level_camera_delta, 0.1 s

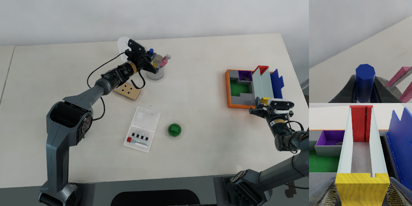R 464 797 346, 7 43 90, 100 1 -8, 58. L -17 725 531, 58 37 72, 78 1 -63, 16. Camera 860, -1 92 39, 100 1 0

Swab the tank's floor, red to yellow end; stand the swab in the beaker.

R500500500500500500501 L503514498500502499484
